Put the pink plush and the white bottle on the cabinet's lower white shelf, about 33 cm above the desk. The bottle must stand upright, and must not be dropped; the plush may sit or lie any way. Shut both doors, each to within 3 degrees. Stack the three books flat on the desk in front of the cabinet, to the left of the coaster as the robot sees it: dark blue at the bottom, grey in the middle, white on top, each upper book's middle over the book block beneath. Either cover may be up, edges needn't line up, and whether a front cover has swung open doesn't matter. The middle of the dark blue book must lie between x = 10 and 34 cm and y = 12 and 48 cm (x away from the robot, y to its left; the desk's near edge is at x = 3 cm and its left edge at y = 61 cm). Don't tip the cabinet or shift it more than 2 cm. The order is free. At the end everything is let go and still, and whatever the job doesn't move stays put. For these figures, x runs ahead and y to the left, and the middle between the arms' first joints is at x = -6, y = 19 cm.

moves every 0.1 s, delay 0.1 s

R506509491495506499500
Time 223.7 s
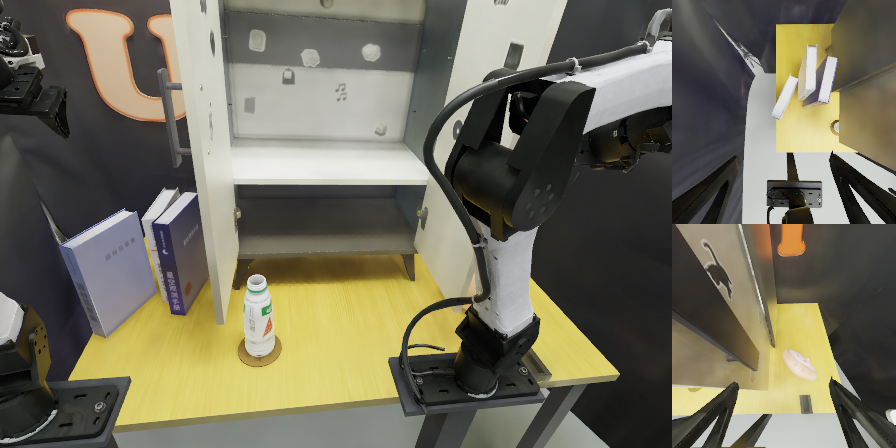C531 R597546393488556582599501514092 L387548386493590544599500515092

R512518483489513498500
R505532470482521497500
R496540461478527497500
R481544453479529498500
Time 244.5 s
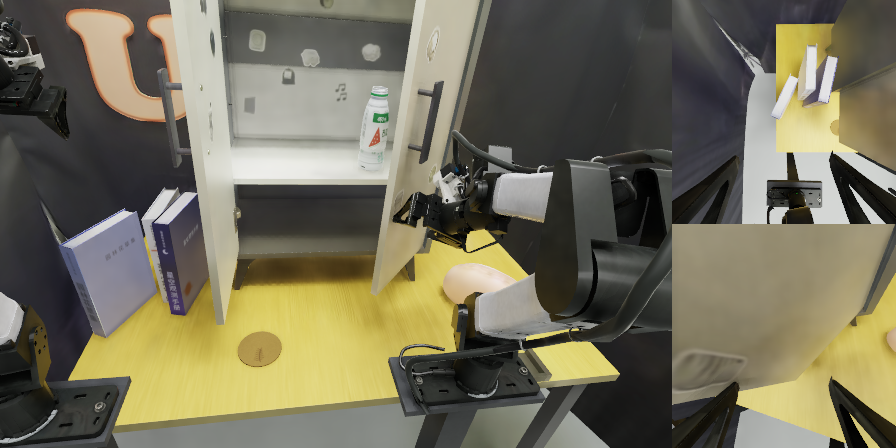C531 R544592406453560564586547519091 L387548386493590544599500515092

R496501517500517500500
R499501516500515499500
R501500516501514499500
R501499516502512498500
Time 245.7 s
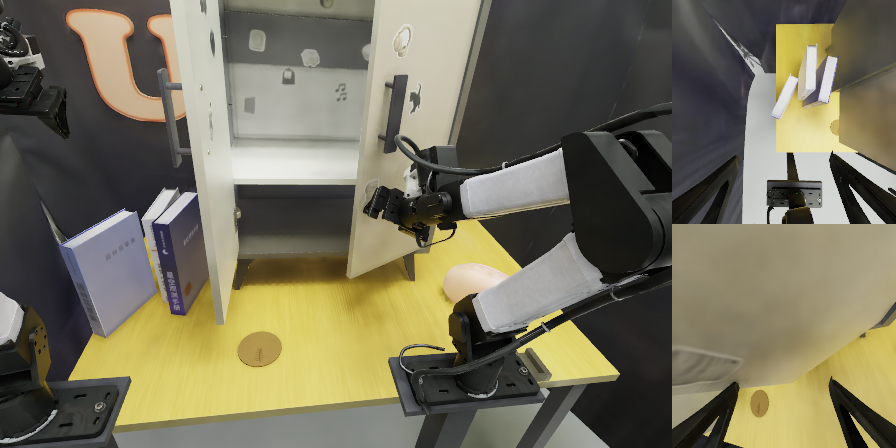C531 R532597417465560571590543508091 L387548386493590544599500515092

R510474513508508497500
R524466495507506495500
R544474491505499487500
R557483497506493481500
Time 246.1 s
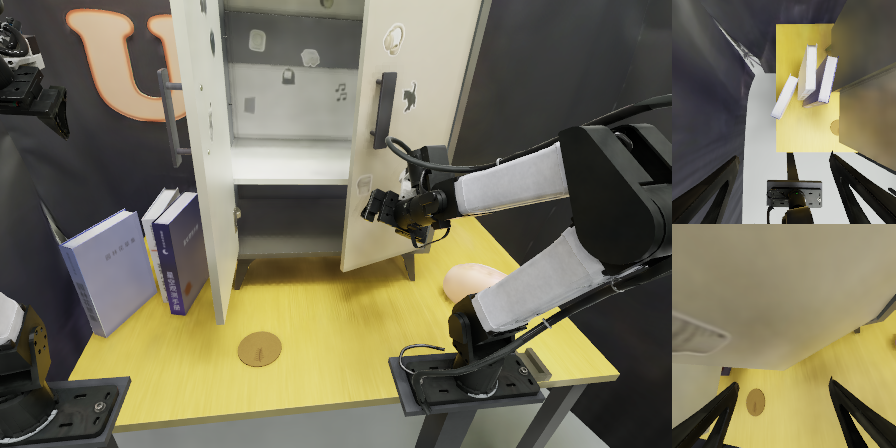C531 R537595414471563572593537505091 L387548386493590544599500515092

R559499502504486476500
R554502503504480474500
R550504504505477474500
R550506505505476474500
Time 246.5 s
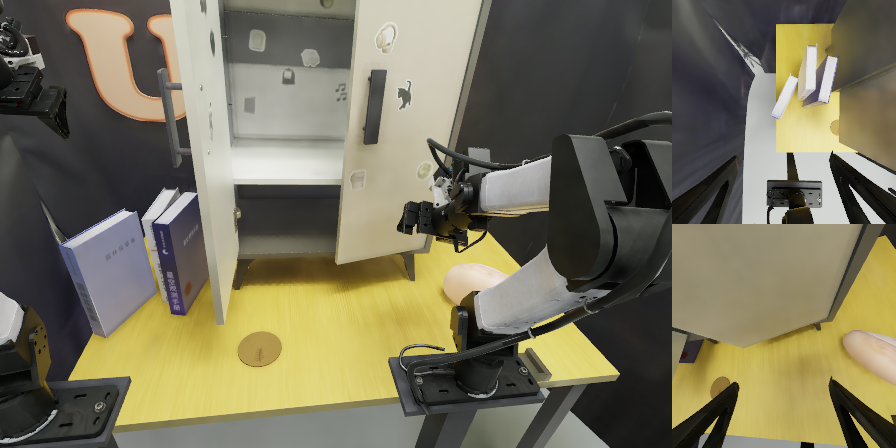C531 R557601412478573565598517514091 L387548386493590544599500515092

R551507504505475474500
R553507504505475474500
R555507503505474474500
R557508503505474474500
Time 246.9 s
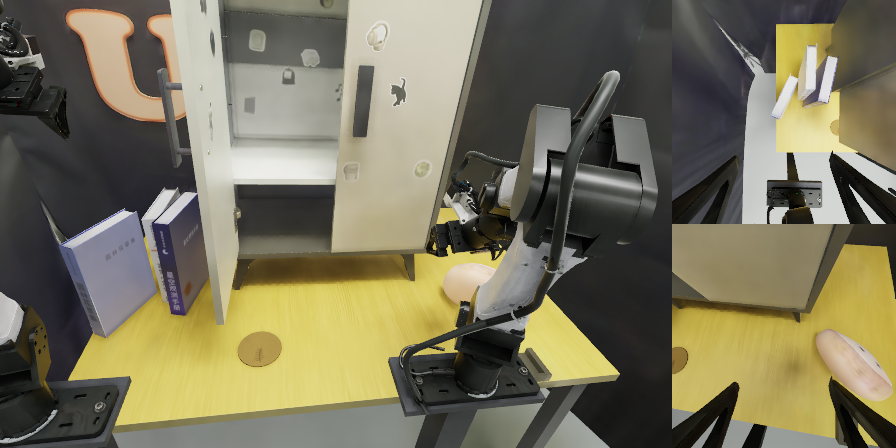C531 R574609410481579558594498534091 L387548386493590544599500515092

R560509502505473474500
R562511500505473474500
R565514499505472473500
R567517498505472473500
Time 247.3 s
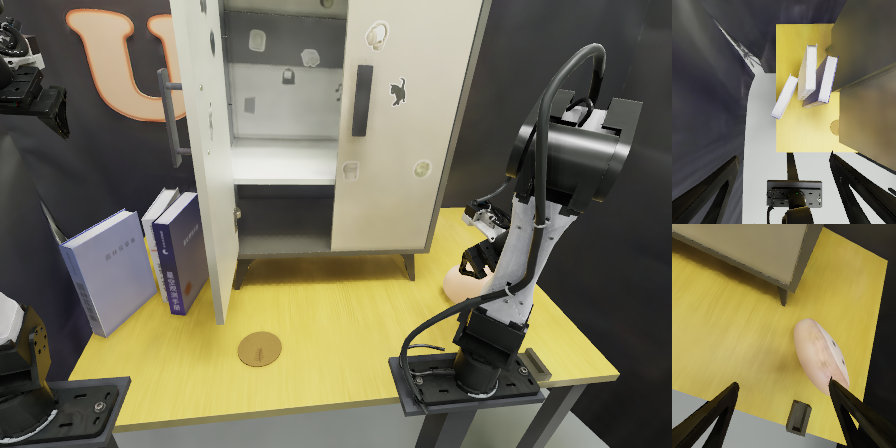C531 R593617407484583554581480555091 L387548386493590544599500515092

R561523503504474475500
R555527508505476477500
R538516509504483483500
R524503506503490489500
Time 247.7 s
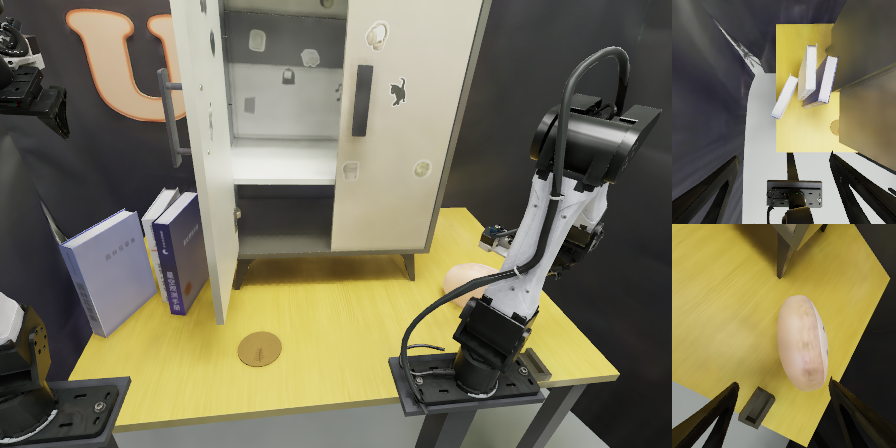C531 R607628407487585551561466572091 L387548386493590544599500515092

R517492506504496492500
R516491506503499494500
R515492505503501496500
R515492505502502496500
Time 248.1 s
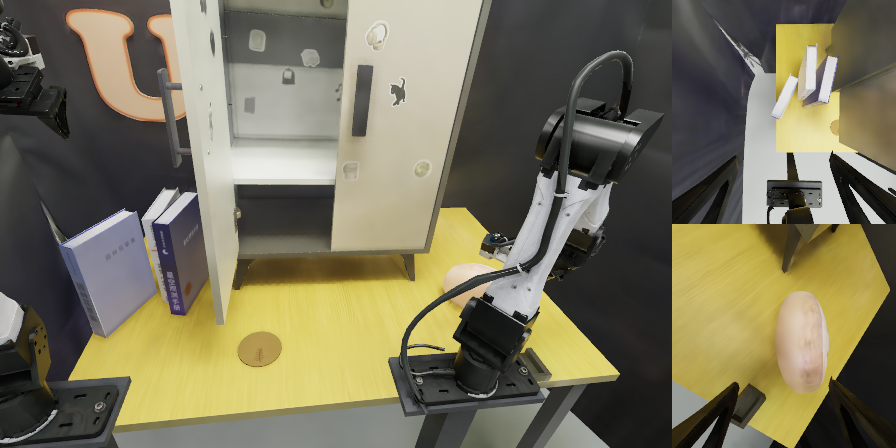C531 R608627408487585552555463574091 L387548386493590544599500515092

R512494503502502497500
R508496502
R505498500
R503498501
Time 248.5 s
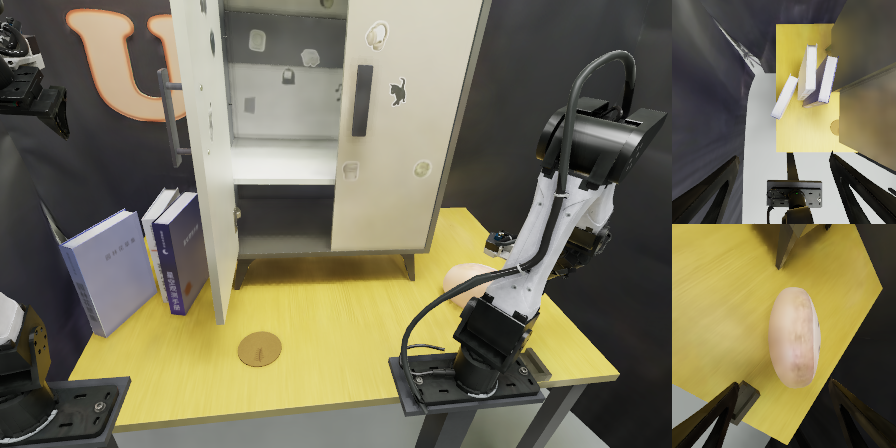C531 R611626408490584553556460573091 L387548386493590544599500515092

R502498501
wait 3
R504503509
R507507517500502500500
R503519522
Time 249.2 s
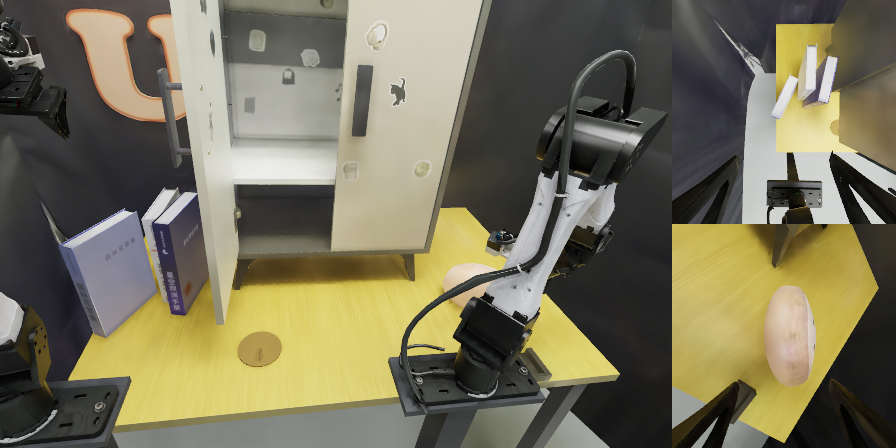C531 R614625411493583556555457571091 L387548386493590544599500515092

R493533520497502503500
R486539519496501504500
R486540518496501504500
R488535516496501504500
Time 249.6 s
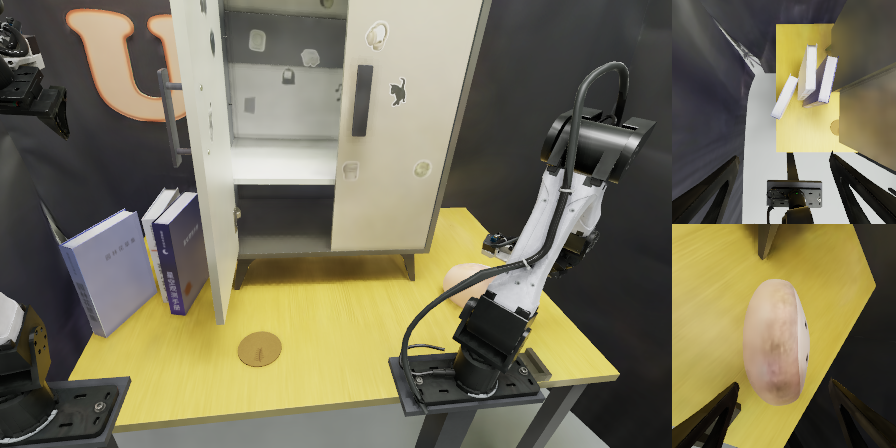C531 R615635419494583556555456571091 L387548386493590544599500515092

R488531513496501504500
R490521507497501503500
R491513503497500503500
R492508501498500502500
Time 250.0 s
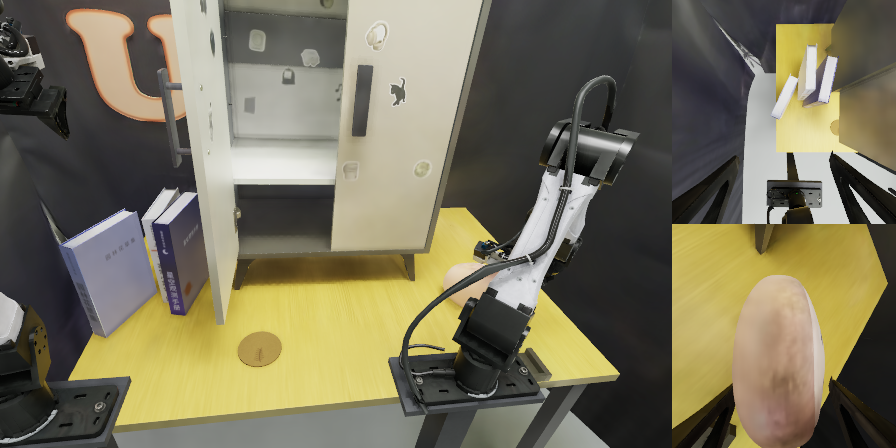C531 R614641422494583555557458571091 L387548386493590544599500515092

R493507501498500502500
R491508500498500503500
R491508500498499503500
R493506500
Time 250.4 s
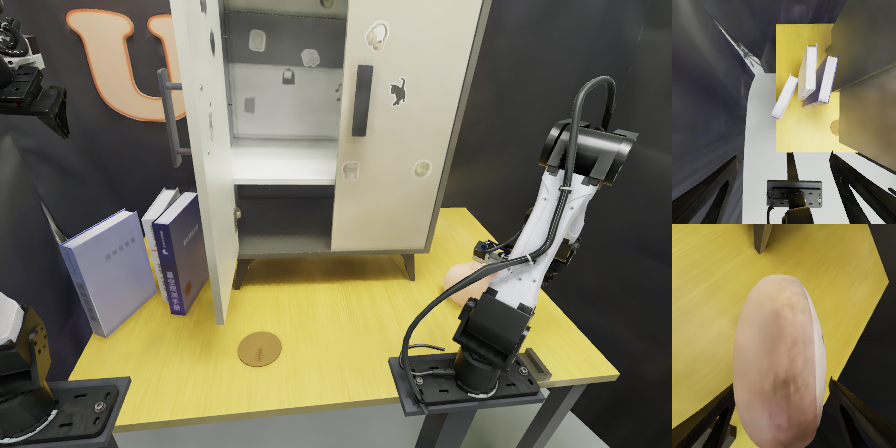C531 R613641422493584554557459571091 L387548386493590544599500515092

R496503500
R497501500
R497501499
R498501499
R498501499
R498501499
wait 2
R499500499500500500460
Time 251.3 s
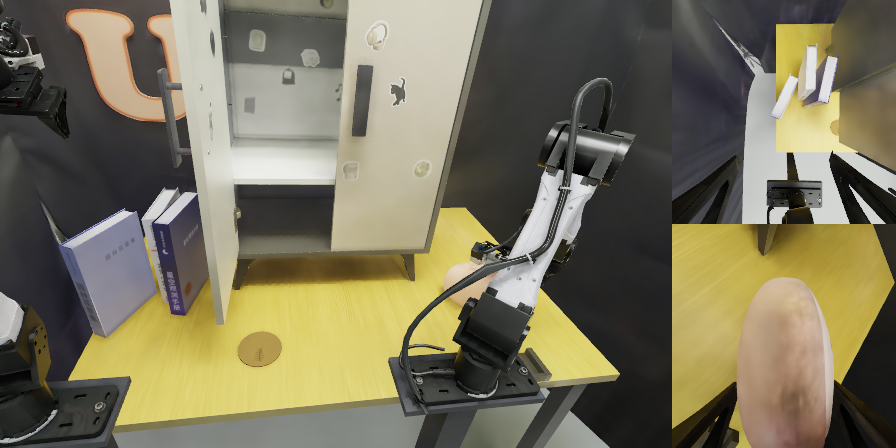C531 R612642422492584554557460572091 L387548386493590544599500515092

R499500500500500500460
R499500500500500500460
R500500500500500500460
R500500500500500500460
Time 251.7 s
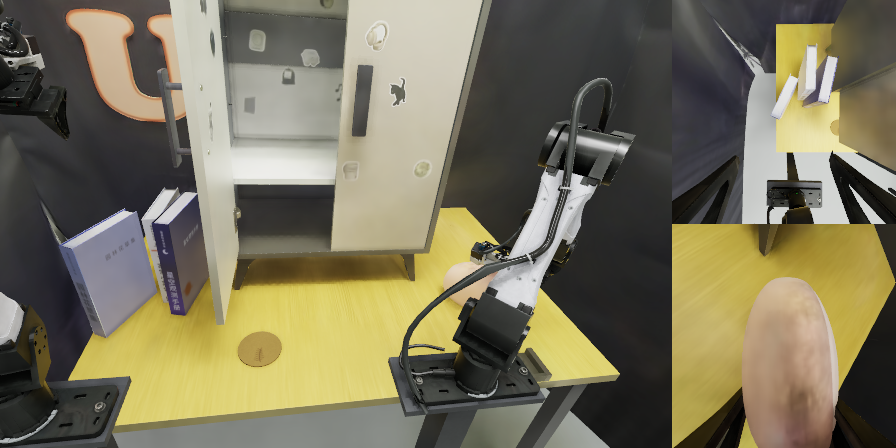C531 R612642422492584553557460572066 L387548386493590544599500515092

R500499500500500500460
R499488500
R498477499
R492461496499501498490
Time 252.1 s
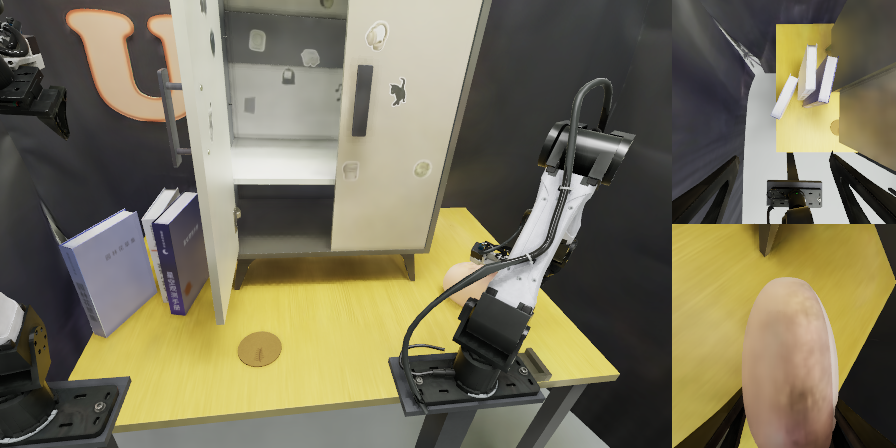C531 R611642421490585551558463573066 L387548386493590544599500515092

R489448496499503496490
R479441492500505494490
R471445485498507494490
R461453478497508496490
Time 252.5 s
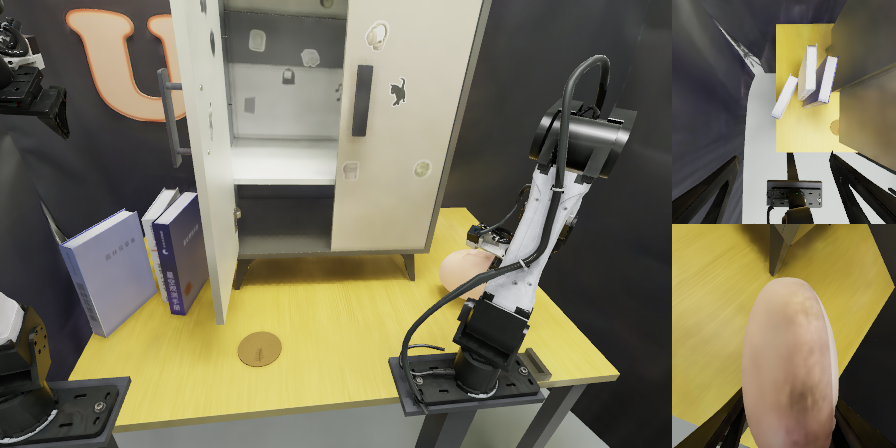C531 R602626418491587548558465574066 L387548386493590544599500515092

R459457477497509496490
R455458480500510498490
R453459483502510500490
R450460484505510503490
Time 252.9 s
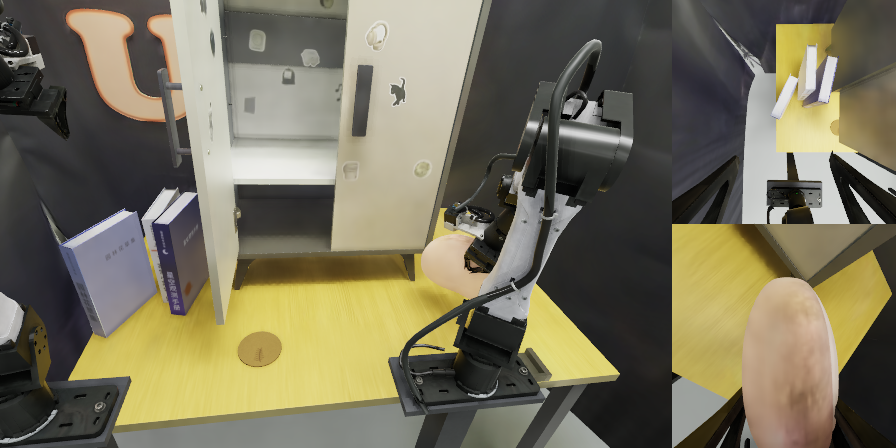C531 R584612412494589545560467573066 L387548386493590544599500515092

R448462485506510505490
R448462486507509507490
R448462486508509508490
R450461486508508509490
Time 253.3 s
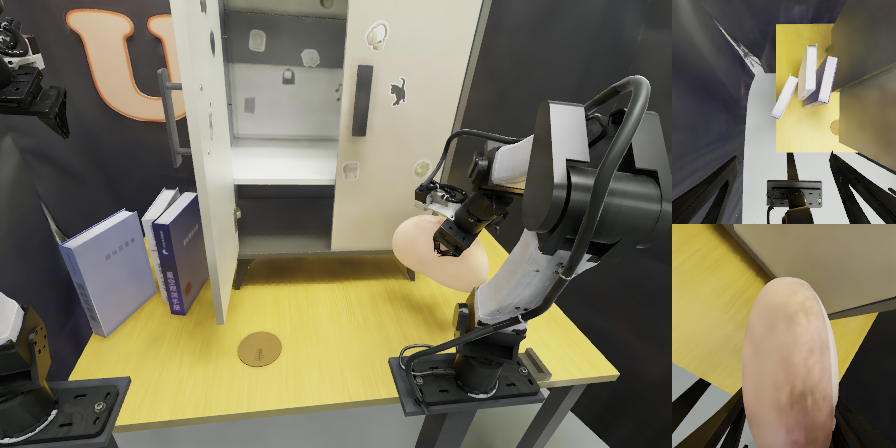C531 R562599408488585551562466571066 L387548386493590544599500515092

R451459486509507510490
R454456489509506511490
R455449493510506511490
R455442499512506511490
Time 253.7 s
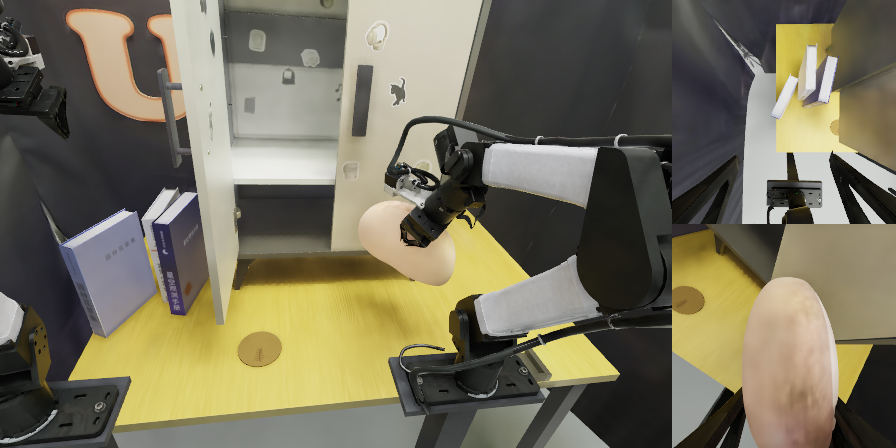C531 R542590401478581554563469572066 L387548386493590544599500515092

R454440502512507511490
R455439507512508511490
R455440511511509511490
R457441519510510510490
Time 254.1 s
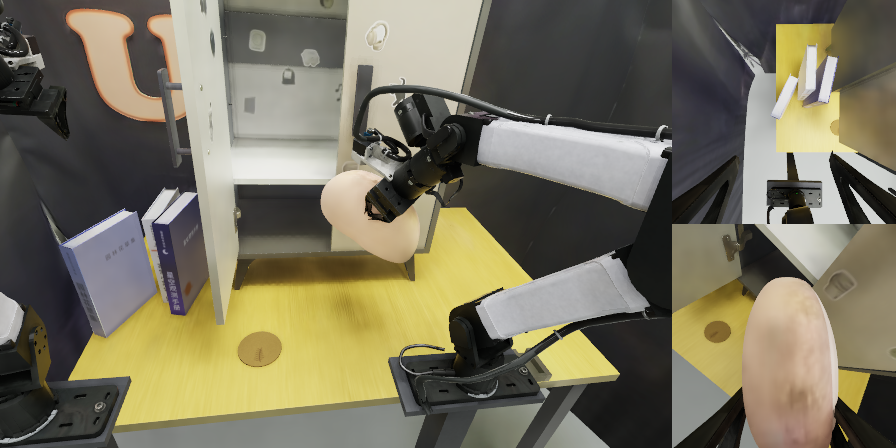C531 R522574401467574559563470572066 L387548386493590544599500515092

R458440525510510510490
R460439533510510509490
R460439536510509509490
R461439539510508509490
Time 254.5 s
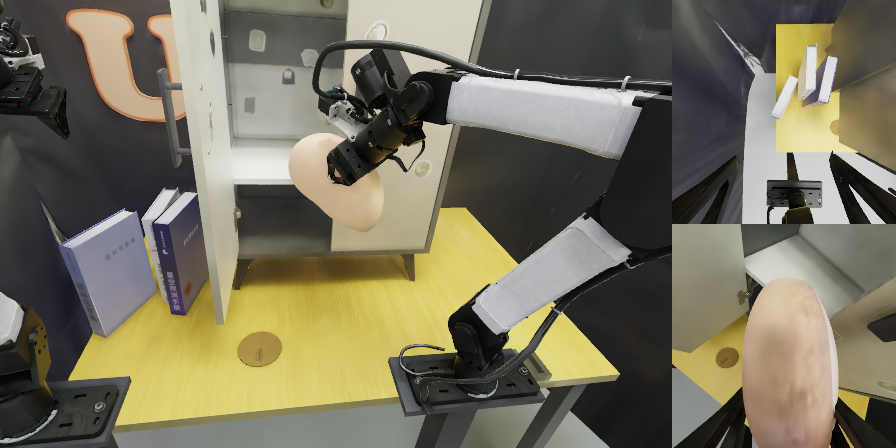C531 R505559409464568564567472568066 L387548386493590544599500515092

R462441539510507509490
R465443539510506508490
R466446538511506507490
R470452540510506505490
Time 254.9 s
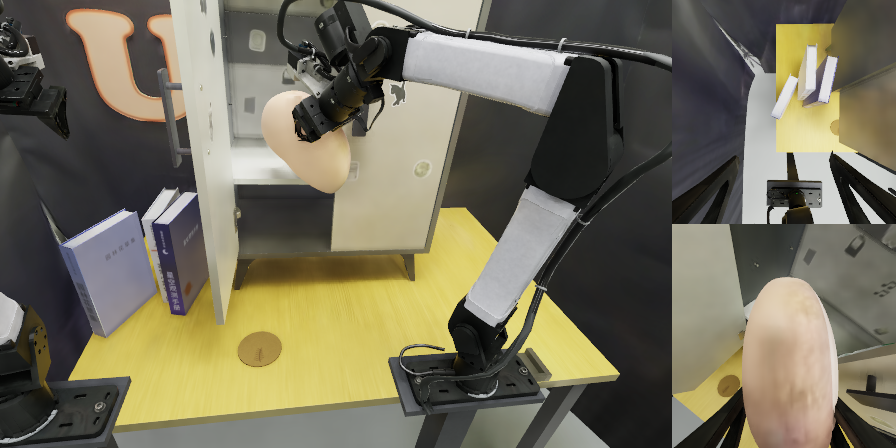C531 R490546421461561569571473565066 L387548386493590544599500515092

R473458542510506504490
R478469549509507501490
R482478554509508499490
R487491560508508497490
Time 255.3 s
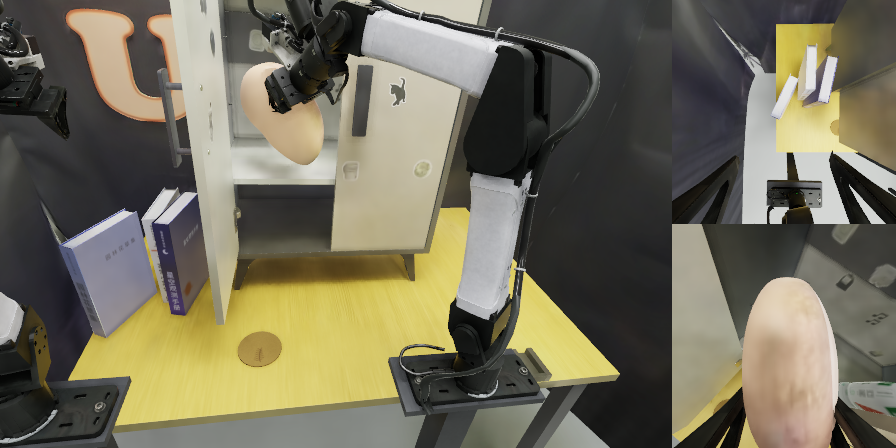C531 R477539435460557572572471563066 L387548386493590544599500515092

R492499565508508496490
R497508567507508496490
R498513564507507497490
R501516551506505498490
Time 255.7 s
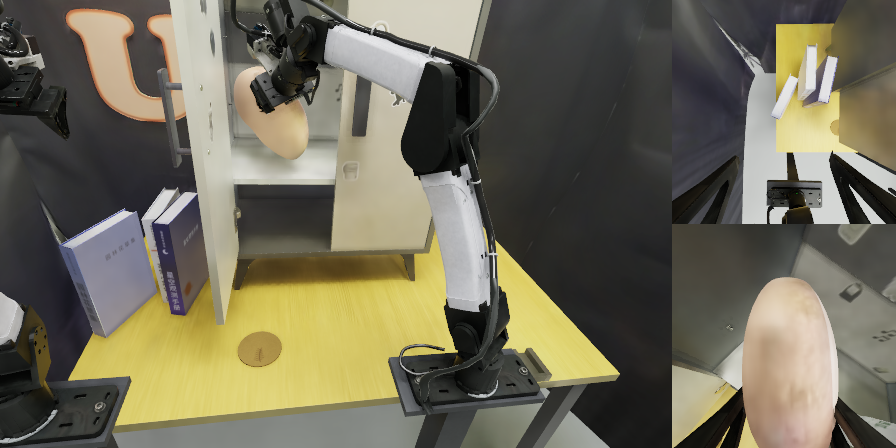C531 R470548454466558574574468559066 L387548386493590544599500515092

R503514540507504499490
R506503527507503500490
R509505519504503500490
R511505513503503499490
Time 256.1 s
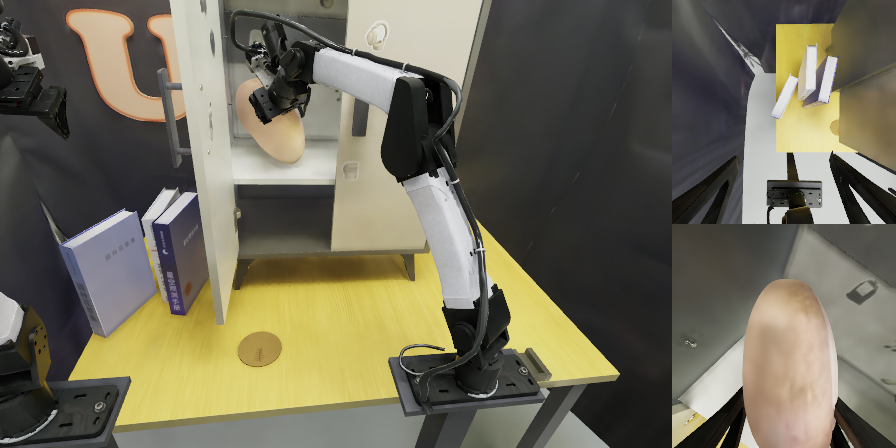C531 R468553462466554577574465557066 L387548386493590544599500515092

R512505511502503498490
R514505509501504497490
R514504509500504497490
R514504509500504498490
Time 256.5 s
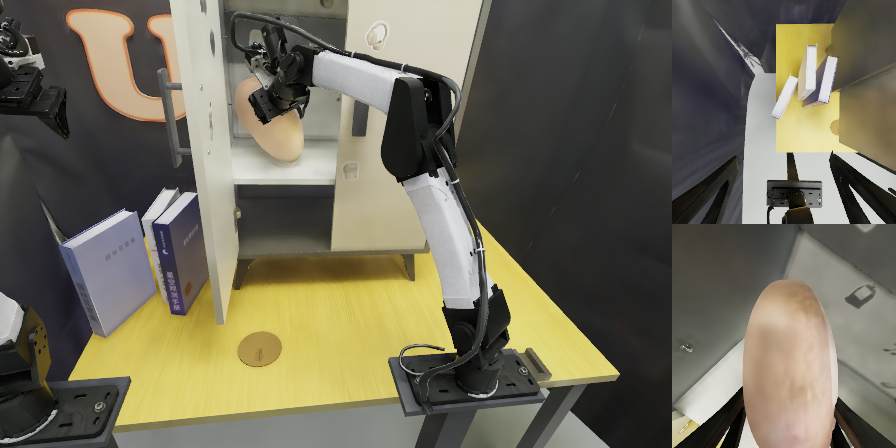C531 R467553463466553577574465557065 L387548386493590544599500515092

R513504508500504498490
R513504508500503498490
R512504507500503498490
R510504505500503498490
R507504503
R504504501
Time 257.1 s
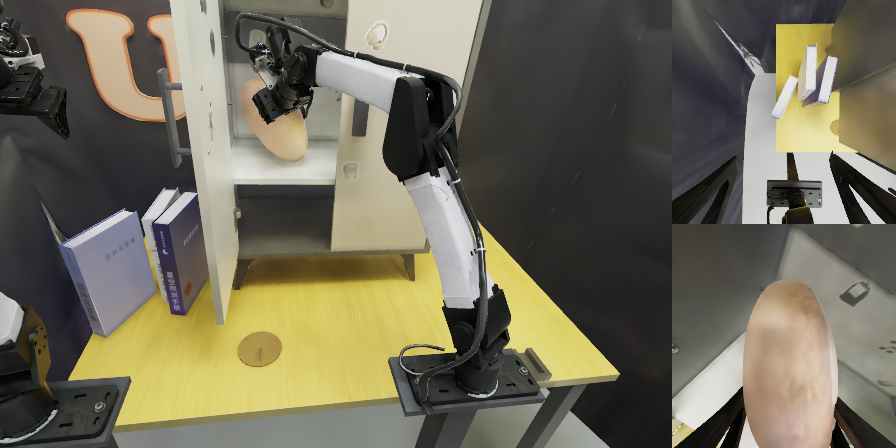C531 R470553465467553578575464556065 L387548386493590544599500515092

R503504501
R502503501
R501503500
R501503500
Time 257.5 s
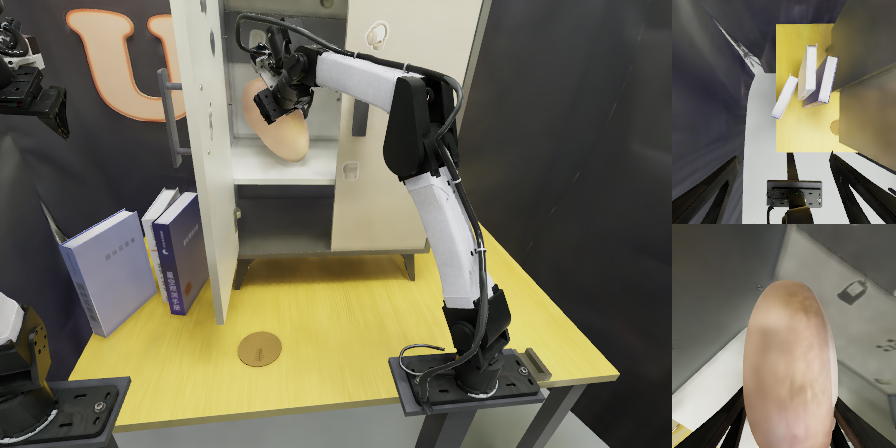C531 R470553465468553579575464555065 L387548386493590544599500515092

R500503500
R500503500
R500503500
R500502499
R499502499
R499502499
R499502499
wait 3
R499501500499500500527
